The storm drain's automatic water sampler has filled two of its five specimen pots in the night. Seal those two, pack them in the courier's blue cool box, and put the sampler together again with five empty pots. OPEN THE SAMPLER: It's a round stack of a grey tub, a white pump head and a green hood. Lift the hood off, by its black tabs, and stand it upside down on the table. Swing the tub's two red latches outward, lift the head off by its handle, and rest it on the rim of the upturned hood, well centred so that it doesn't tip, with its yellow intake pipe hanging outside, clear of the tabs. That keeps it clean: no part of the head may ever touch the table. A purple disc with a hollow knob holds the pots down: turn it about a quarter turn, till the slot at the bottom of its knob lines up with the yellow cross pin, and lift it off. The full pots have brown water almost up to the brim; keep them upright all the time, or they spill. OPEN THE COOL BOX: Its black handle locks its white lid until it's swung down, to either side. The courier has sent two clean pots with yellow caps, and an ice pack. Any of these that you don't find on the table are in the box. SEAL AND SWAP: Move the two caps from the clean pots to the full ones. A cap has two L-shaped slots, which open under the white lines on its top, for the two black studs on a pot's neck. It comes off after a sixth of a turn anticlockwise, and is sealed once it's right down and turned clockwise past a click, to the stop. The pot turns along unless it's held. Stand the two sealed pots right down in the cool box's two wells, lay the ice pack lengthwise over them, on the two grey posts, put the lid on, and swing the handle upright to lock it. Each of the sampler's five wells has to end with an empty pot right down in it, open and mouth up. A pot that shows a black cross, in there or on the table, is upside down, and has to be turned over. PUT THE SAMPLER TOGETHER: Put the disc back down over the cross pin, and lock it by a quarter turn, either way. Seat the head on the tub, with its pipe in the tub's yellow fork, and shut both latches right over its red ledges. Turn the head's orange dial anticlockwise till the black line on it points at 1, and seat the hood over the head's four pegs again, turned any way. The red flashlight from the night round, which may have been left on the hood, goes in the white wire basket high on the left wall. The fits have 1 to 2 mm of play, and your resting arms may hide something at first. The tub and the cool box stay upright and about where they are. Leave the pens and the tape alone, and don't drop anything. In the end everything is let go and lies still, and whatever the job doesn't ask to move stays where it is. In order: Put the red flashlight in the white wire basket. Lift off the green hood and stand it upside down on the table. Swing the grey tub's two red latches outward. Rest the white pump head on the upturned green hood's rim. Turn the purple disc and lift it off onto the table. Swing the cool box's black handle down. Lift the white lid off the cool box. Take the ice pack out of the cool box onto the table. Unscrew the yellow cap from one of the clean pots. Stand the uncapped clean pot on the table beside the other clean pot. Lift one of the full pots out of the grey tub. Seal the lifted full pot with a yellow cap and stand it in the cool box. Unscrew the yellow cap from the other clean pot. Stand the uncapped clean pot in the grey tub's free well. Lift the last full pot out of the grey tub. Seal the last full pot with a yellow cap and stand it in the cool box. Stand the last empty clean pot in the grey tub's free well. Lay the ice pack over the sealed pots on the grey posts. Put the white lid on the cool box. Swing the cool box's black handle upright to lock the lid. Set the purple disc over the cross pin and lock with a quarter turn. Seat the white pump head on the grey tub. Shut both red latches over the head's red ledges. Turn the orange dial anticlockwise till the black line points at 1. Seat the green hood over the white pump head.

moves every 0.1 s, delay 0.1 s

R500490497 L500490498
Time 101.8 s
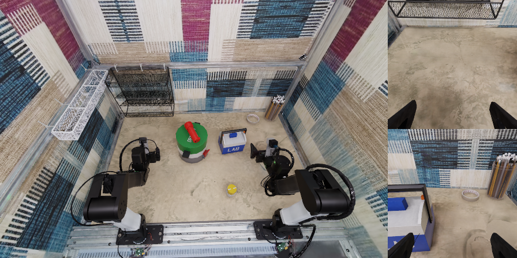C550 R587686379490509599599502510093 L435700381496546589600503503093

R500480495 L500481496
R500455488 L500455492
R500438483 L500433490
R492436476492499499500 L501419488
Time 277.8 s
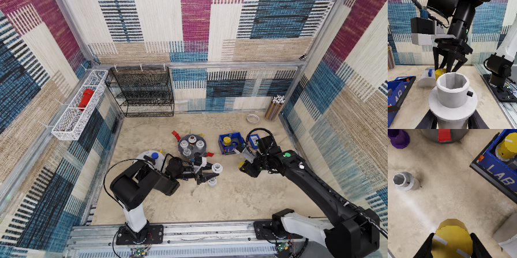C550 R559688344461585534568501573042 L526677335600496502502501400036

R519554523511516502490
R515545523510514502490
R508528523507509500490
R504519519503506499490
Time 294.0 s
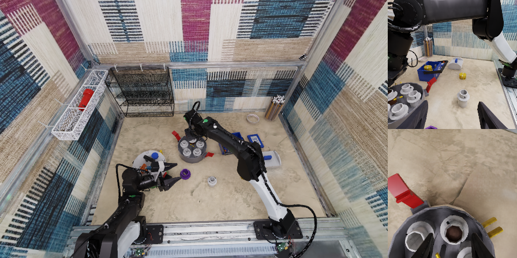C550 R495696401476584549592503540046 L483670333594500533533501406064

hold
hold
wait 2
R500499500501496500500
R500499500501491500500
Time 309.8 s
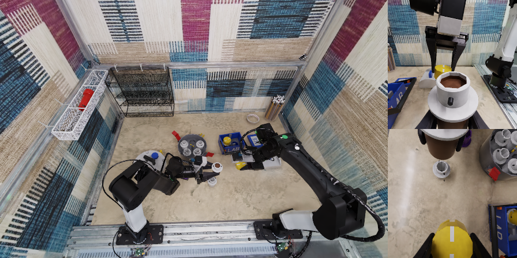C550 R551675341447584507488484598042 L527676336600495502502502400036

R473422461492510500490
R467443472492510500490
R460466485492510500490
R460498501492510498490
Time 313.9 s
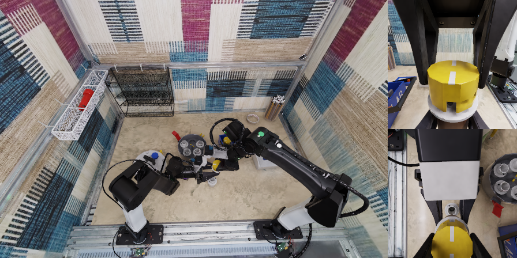C550 R524665336448586504505499600042 L527676336600496503503501400036

R501502501499532499490
R501501502498539499490
R502502504498546500490
R502502505498551500490 L500500503
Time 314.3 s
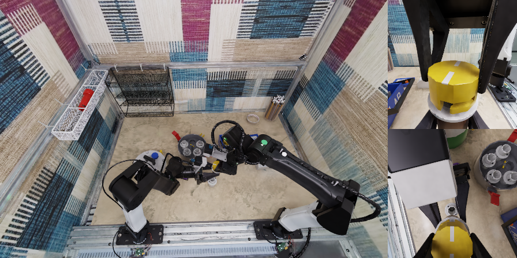C550 R523665335452586518532498595042 L527676335600495500500502400036

R502501506498552501490 L500500503
R502501506498552502490 L500500503
R503501505498546502490 L500501503
R503502505498541502490 L500501503
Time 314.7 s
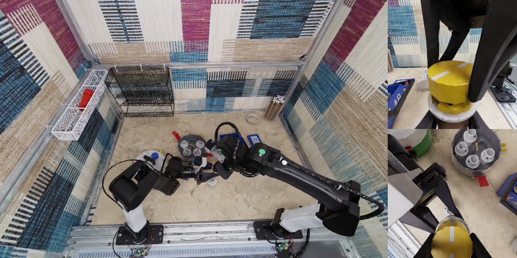C550 R524665335465585538571498570042 L527675335600495500500503400036

R502502505498534501490 L500502503
R502502504498528500490 L500502502
R502501503499519500490 L500501502
R501501502499512500490 L500501501
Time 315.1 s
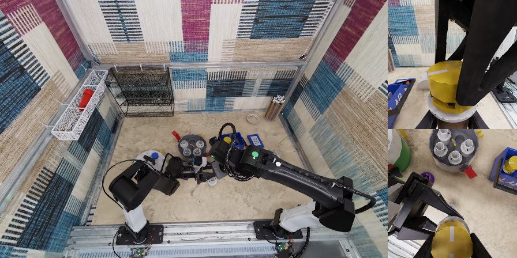C550 R524665336477585546589500545042 L527676335600495501501503400036

R501501501499507500490
R500501502500505499490
R499500502500504499490
R499500502500503499490
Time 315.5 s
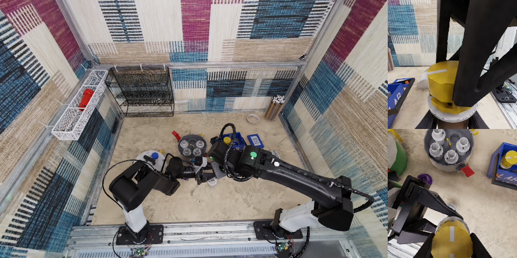C550 R524665335479586547591501541042 L527676335600495501501502400036

R499500502500503499490
R499500502
R499500503
R500500503 L500500502
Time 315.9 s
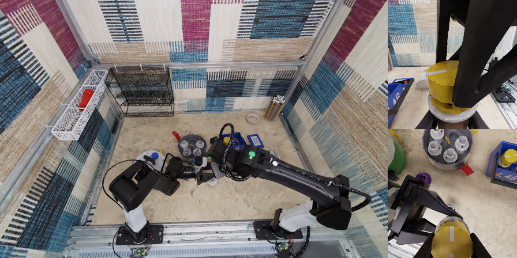C550 R524665335480586547592499540042 L527676334600495500500502400036

R499500503 L500500502
R499500503 L500500502
R499500503 L500500502
R500500503 L500500502
R500499503 L500499502
R500499503 L500499502
R499499502 L500499502
R499499502 L500499502
R499499502
R499499502
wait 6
L499499501
L500499501500499500507
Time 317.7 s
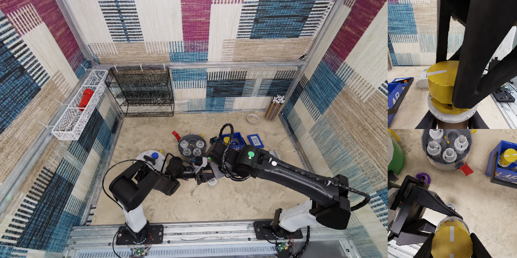C550 R524665335481586547592499539042 L527676334600496500500501400036

hold
L500499501500499500514
R499500498 L499500498500501500496
R500501495499494498490 L499502492499504501523
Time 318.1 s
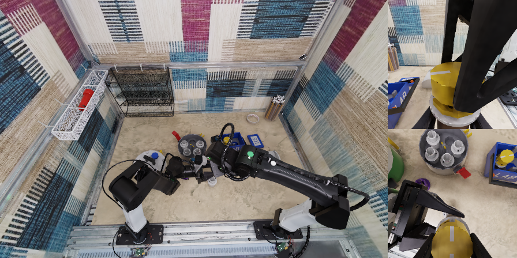C550 R523665337481585550594501533042 L527675338600495506507502400041

R503503492497493496490 L499504487499507501523
R504504491497492495490 L488507487498507502516
R505503492498493495490 L477508487498507502500
R514503501500487495490 L458504484498505503500
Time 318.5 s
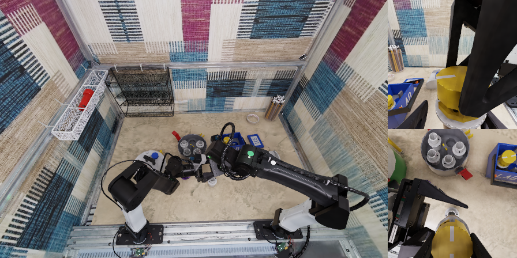C550 R523665337480585549594503534042 L525674339599494509509503400063

R523503509502482496490 L447498479498503503500
R534503516503476497490 L434489477498497503500
R536498522505473499490 L428487474496493505500
R530496524506468500490 L438499474493494506500
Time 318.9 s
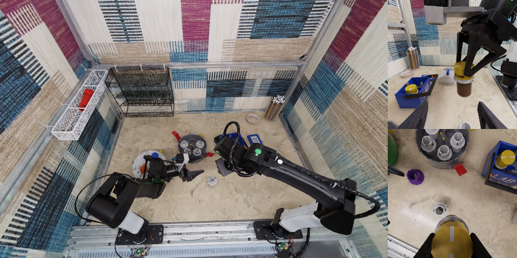C550 R532668340479587544588498547042 L505668340597493521522507403063

R526497523507465500490 L452515476490497506500
R524500522507463500490 L470533480485501507500
R524500521507462500490 L479537482484503506500
R523498521507461501490 L488529482487506504500
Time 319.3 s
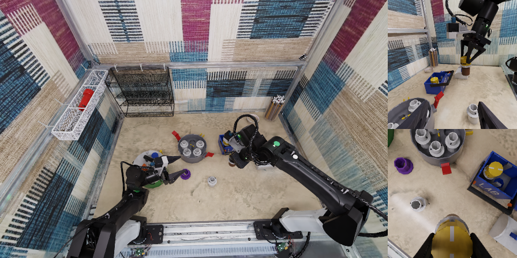C550 R545669349470587540573494568042 L486664338593495537537510408063

R523499520507460501490 L493522481490507502500
R526503532506455500490 L497521483491508502500
R529505544506451500490 L500519483492508501500
R521506559506454501490 L503517484493509501500
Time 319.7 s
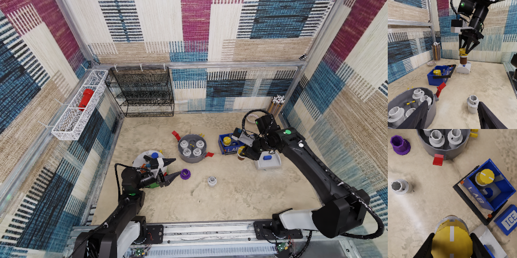C550 R558670359461587531548490587042 L482666337592498540540507409063

R510509563506457502490 L505516484493509501500
R495510565505464503490 L505514485493509501500
R487511567503471503490 L505514486493508501500
R488518549499480503490 L505513486494508500500
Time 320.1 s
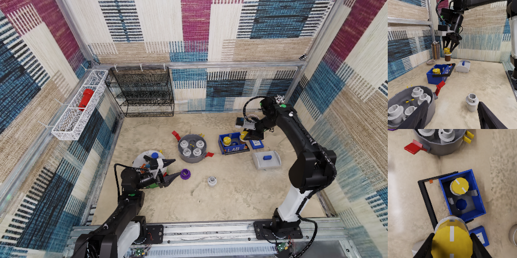C550 R564675385454586520513484598042 L481667336592499539539506408063

R491527530494486503490 L504512488495507500500
R495536502487492503490 L504508490496506500500
R496540492484495504490 L503502494498504500500
R497536489485498504490 L501501497
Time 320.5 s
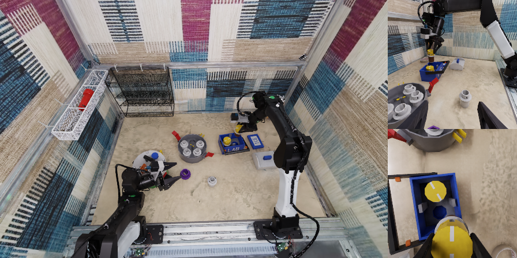C550 R562684399453587513499485599042 L482670333594500534534502406063

R497531490487499504490
R497523492489500504490
R497518492490500504490
R497514492491500504490
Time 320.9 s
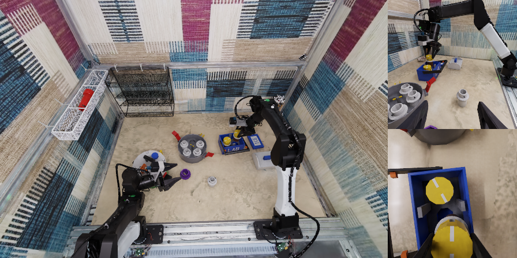C550 R561692398453588505498494600042 L483671332595501532532501405063

R497510492492500504490
R497505493494501504490
R497502493495501504490
R497502493495501504490
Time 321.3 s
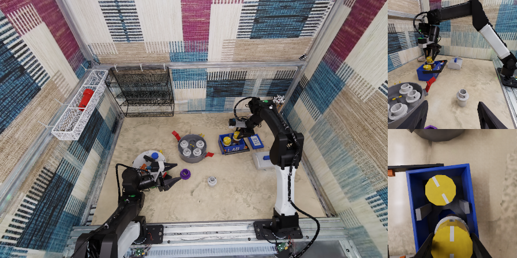C550 R561695398453588502498497600042 L483671332595501532532501405063

R497502493495501504490
R497502493495501504490
R498502493495500504490
R499503494495501503490
R501503496496501501490
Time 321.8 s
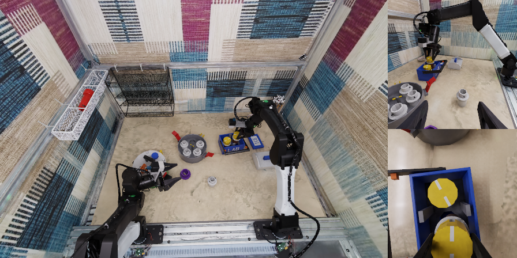C550 R560695397451587500498498600042 L483671332595501532532501405063

R501503498
hold
hold
hold
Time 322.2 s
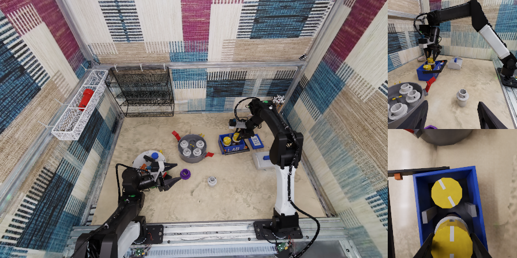C550 R561696396450587498498502600042 L483671332595501532532501405063

R500499501
R500499502
R500499502
hold
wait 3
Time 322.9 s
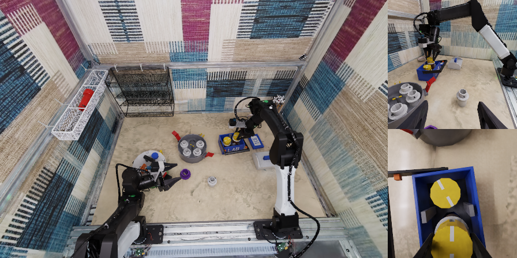C550 R561695396450587498499501600042 L483671332595501532532501405063

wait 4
R500504499
R500508499498499500490
R500513499497499500490
R500517498496499500490
R500516498496499500490
R500513498497499500490
R501511499502499500490
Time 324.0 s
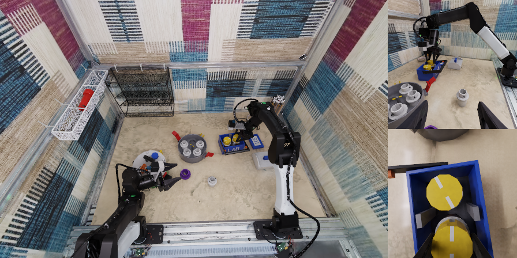C550 R561700396450587494499506600042 L483671332595501532532501405063

R501510499508499500490
R501506499508502500490
R502505500506505498490
R503505502503511498490
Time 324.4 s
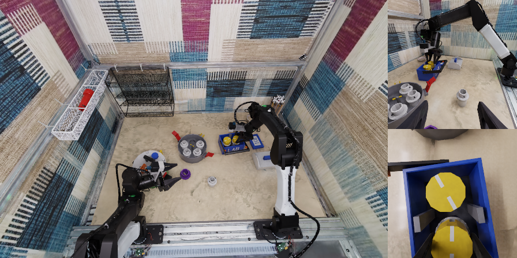C550 R560702396448586499500501600042 L483671332595501532532501405063

R504505502501516498490
R504505502501516497490
R504505502500514497490
R504505502500510497490
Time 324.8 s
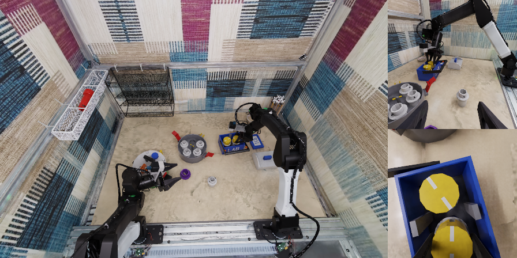C550 R560702396448585506512500599042 L483671332595501532532501405063

R504505501501506496490
R504505500501503496490
R504505500501502496490
R504505499502501496490
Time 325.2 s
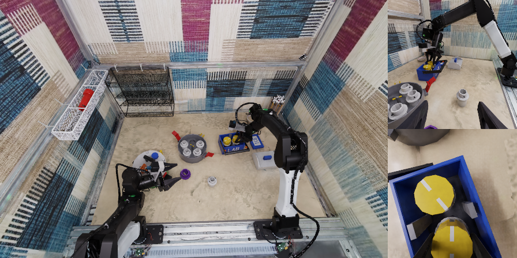C550 R560702396448585508518502598042 L483671332595501532532501405063

R504505499501500496490
R503505500501500496490
R503505500500500497490
R503504500500500497490
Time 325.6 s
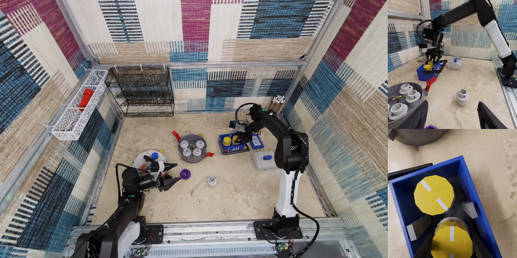C550 R560702396448585510519500598042 L483671332595501532532501405063

R503504499
R503504499
R503504499500500497514
R503504499500500497513
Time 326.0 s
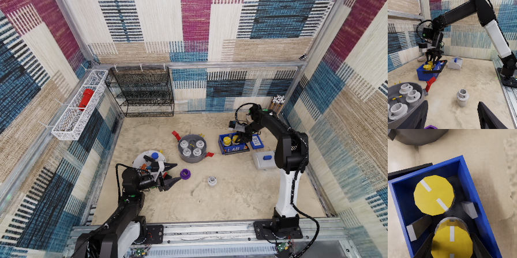C550 R561702396449585510519500598043 L483671332595501532532501405063

R503503499500500498510
hold
R501489500502500501500
R500480501505500501500
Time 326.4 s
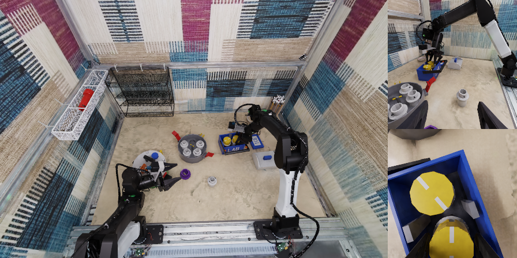C550 R561703396451587510519499598054 L483671332595501532532501405064

R500466501508500501500
R500452502512500502500
R491438492512500503500
R482433480511499504500
R470447461506499504500
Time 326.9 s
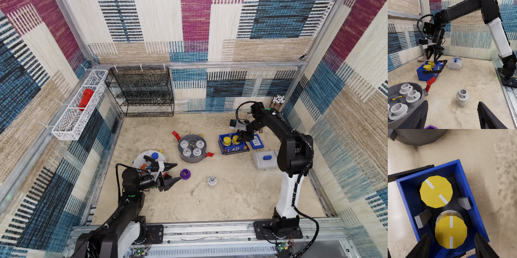C550 R561694395453586517520491598054 L483671332595501532532501405064

R458464446502499505500
R452488437499500505500
R451501439500501505500
R452506445502502506500
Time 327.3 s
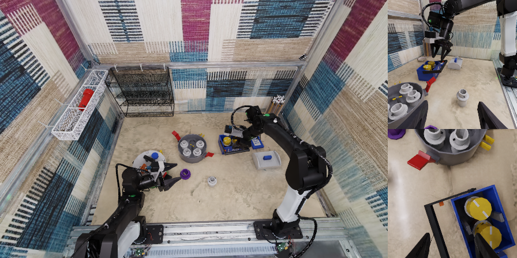C550 R550688375452586514517493598054 L483671332595501532532501405064

R451505450504503507500
R450503452505504508495
R448502453505504508495
R454499463505505509500
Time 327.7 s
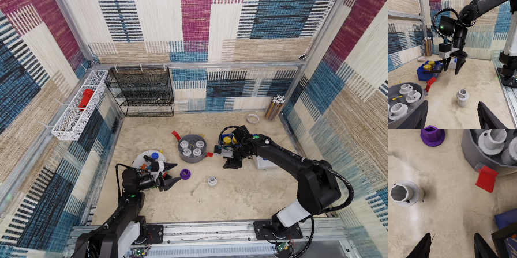C550 R536696352452587510515497599051 L483671332595501532532501405064

R461496473504506509500
R470493486504506508500
R474490491504505508500
R478488495504504508500
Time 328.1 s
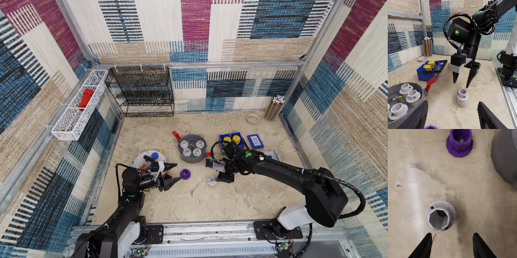C550 R526700339451587511516497599050 L483671332595501532532501405064

R482488496504503508500
R485486500504502507500
R487486501504501507500
R488485503504500507500
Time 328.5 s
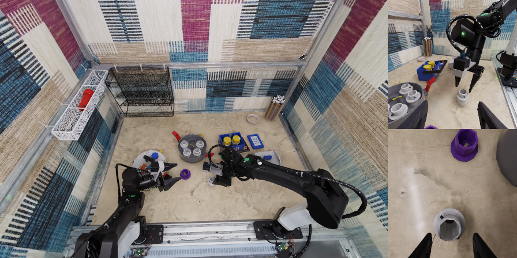C550 R523701336450586512519497598050 L483671332595501532532501405064

R490485503503500506500
R490485503503500506500
R490485503503499506500
R490485503503499506500
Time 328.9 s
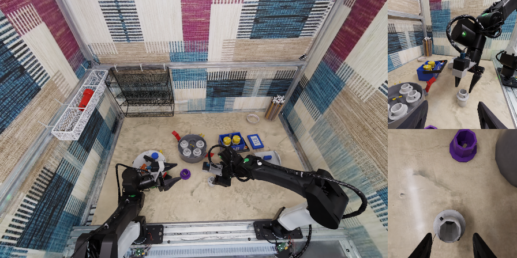C550 R523701336450586513520496598050 L483671332595501532532501405064

R491486503503499506500
R492489502502499505500
R494492501501499504500
R496495500
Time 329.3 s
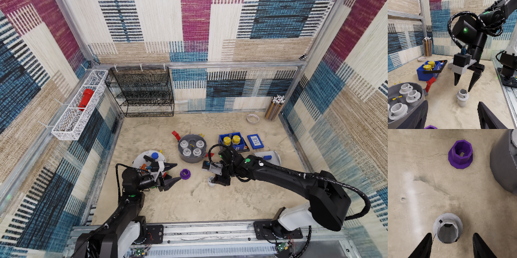C550 R522699337447584516520494598050 L483671332595501532532501405064

R497497500
R498497501
R499498501
R499498501
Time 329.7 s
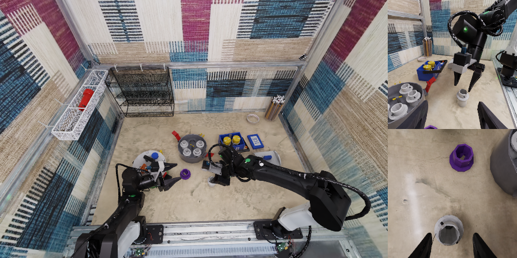C550 R521698337446583515520495598050 L483671332595501532532501405064

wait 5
R501503500499500499500
R501505499
R502513498497500496500
R502521497495500494500
R503525496494500494500
R504526496493500493500
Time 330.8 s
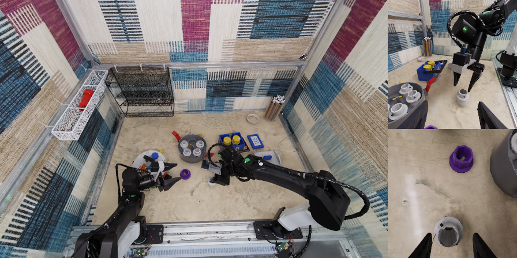C550 R520699337446583514520496598050 L483671332595501532532501405064

R504521496495500494500
R504518496495500495500
R503514497496500496493
R503513497497500496493
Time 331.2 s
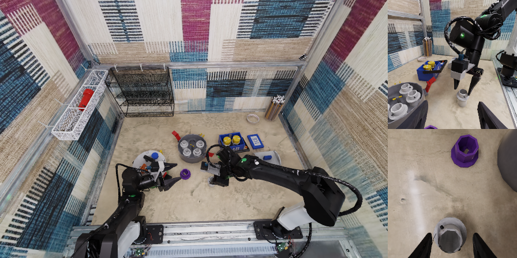C550 R521702337449585512519498598048 L483671332595501532532501405064

R503512497497500497500
R503511497497500497500
R503511497497500497500
R503511497497500497500
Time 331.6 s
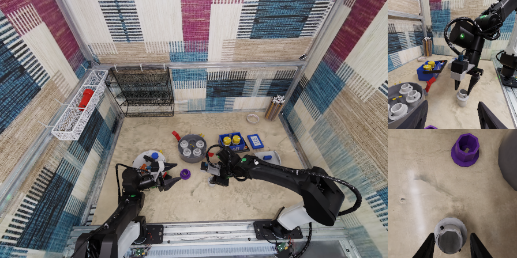C550 R521703336449585511519498598043 L483671332595501532532501405064

R503510497497500497488
R503507498498500498488
R502503498499500498477
R502501498499500499483
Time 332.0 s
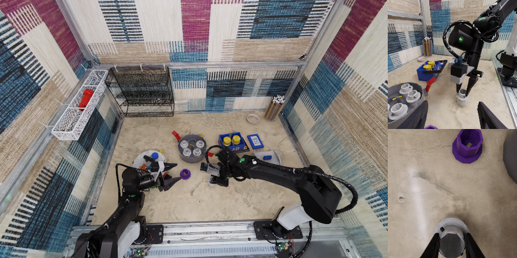C550 R521705336450586510519500598031 L483671332595501532532501405064

R502500499499500499486
R502499499499500499486
R501491500501500501486
R500484501503500503490
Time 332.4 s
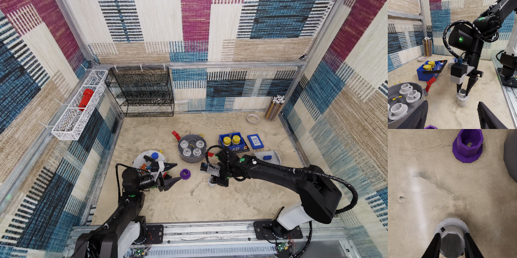C550 R521705336451587510519500598030 L483671332595501532532501405064

R499473502506500505490
R498463503508500507490
R487453524507505507490
R476449544505509506490
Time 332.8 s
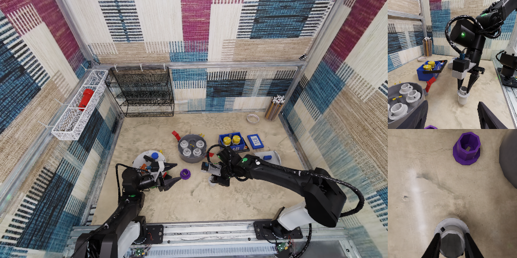C550 R521700336449585512519498598030 L483671332595501532532501405064

R467450563504514504490
R469460569501518501490
R474467568498520499490
R476468568498520499490
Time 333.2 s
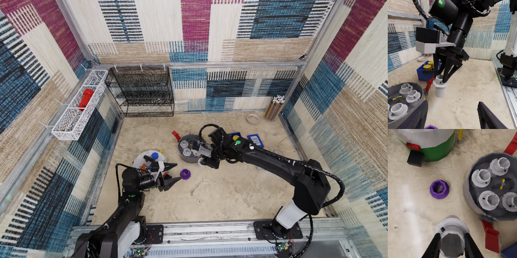C550 R508683355445581521530496595030 L483671332595501532532501405064

R479472569498522499490
R482478569497524499490
R491498571496530498490
R498516574495535498490
